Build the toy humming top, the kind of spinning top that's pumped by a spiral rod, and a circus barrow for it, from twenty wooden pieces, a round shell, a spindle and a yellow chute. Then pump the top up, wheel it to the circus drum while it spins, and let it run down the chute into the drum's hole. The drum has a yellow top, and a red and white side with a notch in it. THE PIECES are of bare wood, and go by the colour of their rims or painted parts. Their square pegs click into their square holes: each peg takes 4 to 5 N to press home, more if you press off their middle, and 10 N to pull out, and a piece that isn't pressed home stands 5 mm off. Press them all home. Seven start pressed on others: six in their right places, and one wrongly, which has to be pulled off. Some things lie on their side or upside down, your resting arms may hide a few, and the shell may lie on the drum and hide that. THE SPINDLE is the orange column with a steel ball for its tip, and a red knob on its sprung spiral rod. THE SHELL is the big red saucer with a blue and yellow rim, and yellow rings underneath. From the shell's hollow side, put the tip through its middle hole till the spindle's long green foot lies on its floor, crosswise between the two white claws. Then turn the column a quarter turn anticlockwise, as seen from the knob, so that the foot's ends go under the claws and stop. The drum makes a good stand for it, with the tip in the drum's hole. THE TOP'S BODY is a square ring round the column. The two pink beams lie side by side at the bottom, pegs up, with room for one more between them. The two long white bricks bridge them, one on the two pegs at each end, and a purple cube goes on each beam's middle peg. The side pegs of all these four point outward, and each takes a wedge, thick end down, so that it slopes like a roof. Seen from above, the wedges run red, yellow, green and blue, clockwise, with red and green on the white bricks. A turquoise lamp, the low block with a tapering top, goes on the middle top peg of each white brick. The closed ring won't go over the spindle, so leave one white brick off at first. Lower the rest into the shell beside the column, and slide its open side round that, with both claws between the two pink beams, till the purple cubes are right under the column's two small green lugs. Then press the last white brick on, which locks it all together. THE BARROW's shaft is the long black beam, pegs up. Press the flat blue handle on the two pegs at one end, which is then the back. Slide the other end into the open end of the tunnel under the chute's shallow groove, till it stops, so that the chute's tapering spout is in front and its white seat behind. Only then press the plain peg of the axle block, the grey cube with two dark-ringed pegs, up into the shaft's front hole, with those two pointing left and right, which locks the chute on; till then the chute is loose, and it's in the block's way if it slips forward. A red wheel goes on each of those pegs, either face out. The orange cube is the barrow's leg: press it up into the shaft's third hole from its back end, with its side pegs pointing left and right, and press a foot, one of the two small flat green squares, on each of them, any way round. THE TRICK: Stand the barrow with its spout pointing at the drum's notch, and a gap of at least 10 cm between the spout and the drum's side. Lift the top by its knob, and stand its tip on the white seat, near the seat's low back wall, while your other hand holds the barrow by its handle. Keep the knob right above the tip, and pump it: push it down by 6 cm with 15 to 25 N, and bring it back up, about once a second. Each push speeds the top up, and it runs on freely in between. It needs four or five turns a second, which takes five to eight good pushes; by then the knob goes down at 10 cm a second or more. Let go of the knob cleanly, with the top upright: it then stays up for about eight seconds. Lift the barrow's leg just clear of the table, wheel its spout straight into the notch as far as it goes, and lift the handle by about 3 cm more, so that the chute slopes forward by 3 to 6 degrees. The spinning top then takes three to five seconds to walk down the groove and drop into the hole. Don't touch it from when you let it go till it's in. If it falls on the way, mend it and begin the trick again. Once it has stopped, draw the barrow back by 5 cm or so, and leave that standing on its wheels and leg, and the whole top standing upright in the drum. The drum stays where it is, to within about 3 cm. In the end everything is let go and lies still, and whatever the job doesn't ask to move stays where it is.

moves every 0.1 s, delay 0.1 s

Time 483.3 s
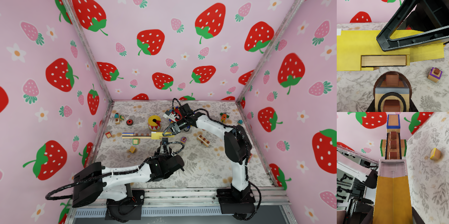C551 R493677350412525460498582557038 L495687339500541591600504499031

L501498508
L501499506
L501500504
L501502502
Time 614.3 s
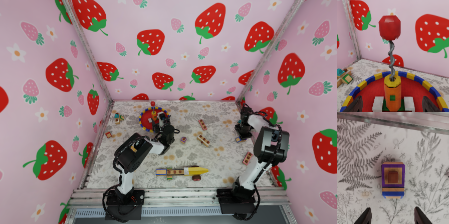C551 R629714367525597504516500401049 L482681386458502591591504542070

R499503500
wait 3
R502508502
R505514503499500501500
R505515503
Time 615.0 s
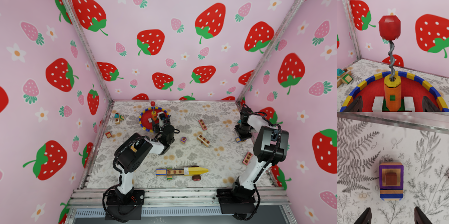C551 R630716367525597502515498401049 L482681386458502591591504542070

R504516503
R503512505
R502512505
R502512504
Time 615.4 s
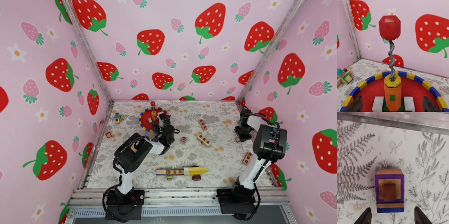C551 R631721367525597500514497401049 L482681386458502591591504542070

R501510503
R501510503
R501510503
R501511502
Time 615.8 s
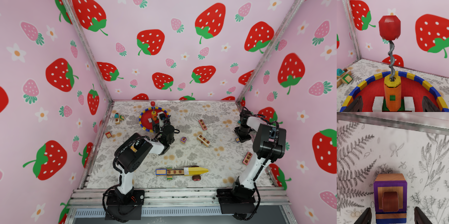C551 R632723367525597501515497401049 L482681386458502591591504542070

R500508502
R499505502
R499502503
R499502502
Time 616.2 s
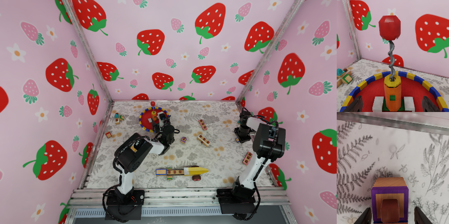C551 R632725367525597501515497401049 L482681386458502591591504542070

R499502502
R499502502
R499502501
R498502500
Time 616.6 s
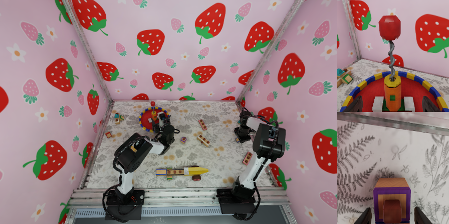C551 R632725368525597502515498401049 L482681386458502591591504542070

R499502500
hold
hold
hold
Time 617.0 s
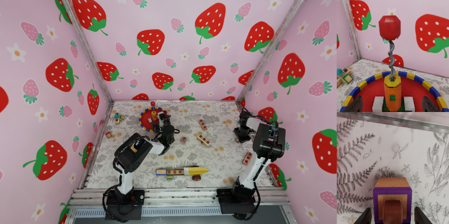C551 R632725368524597502516498401049 L482681386458502591591504542070

R500499500500500500460
R500499500500500500460
R500499500500500500468
R500499500500500500470
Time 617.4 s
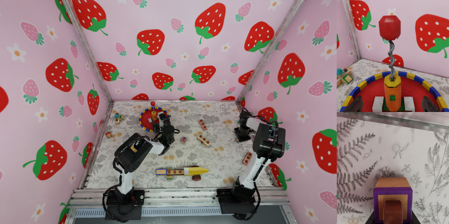C551 R632725368524597502516498401030 L482681386458502591591504542070

R500499500500500500470
R500499500500500500470
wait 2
R500492500
R500485500
R500483495500505500490
R501481492501509500490
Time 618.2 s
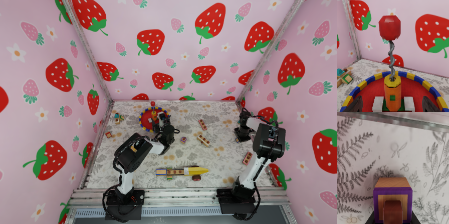C551 R631725367523597499516496401030 L482681386458502591591504542070

R501478486503516500490
R501474481504521500490
R500472476504525499490
R499474471503526500490
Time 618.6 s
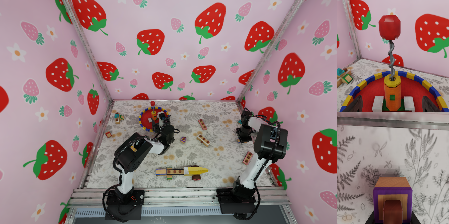C551 R632721363523597497500497400030 L482681386458502591591504542070

R497479467502527500490
R497481466501528500490
R496482467501529499490
R496482468501529499490
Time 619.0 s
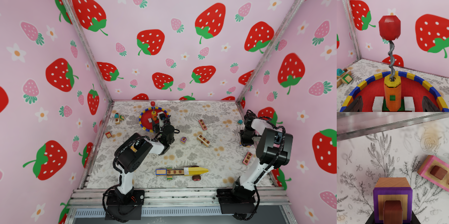C551 R632717354521597492475497403030 L482681386458502591591504542070

R495484467500528498490
R495486467500527498490
R496489474500521498490
R497491477500518498490
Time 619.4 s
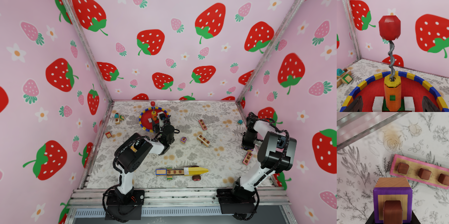C551 R631714346519597487453497412030 L482681386458502591591504542070

R497493480500516498490
R497494480500514498490
R497494482500513498490
R498496486500510498490
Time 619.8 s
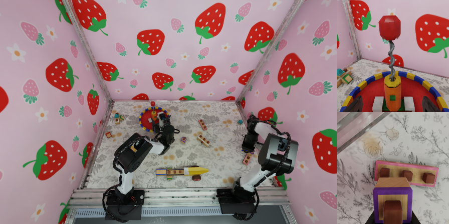C551 R630715341518597484442498419030 L482681386458502591591504542070

R498498488500509498490
R498500489499507498490
R499500490500507498490
R501498493501505498490
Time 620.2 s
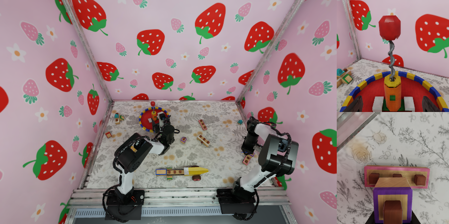C551 R629716339517597482437497422030 L482681386458502591591504542070

R501497495501504498490
R501495497501502498490
R501494497501502498490
R500494497
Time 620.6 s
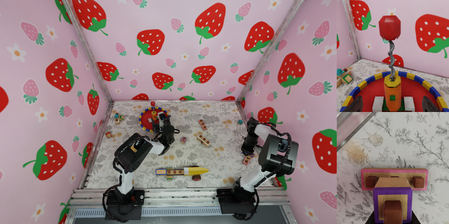C551 R629717338517597482436497424030 L482681386458502591591504542070

R500494497
R500495497
R500496497
R500498496
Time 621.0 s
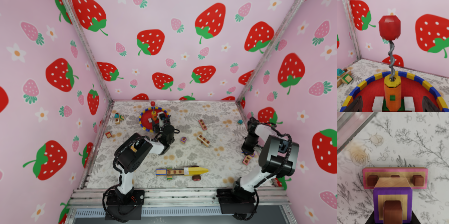C551 R629715338517597484434499425030 L482681386458502591591504542070

R500499496
R500500497
hold
hold
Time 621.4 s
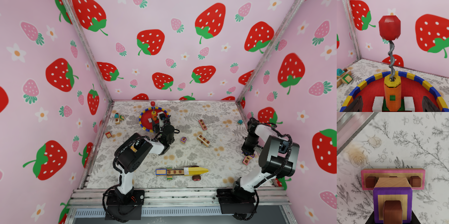C551 R629715337518597482434498425030 L482681386458502591591504542070

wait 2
R500502500
R500504499
R501507500
R501509502
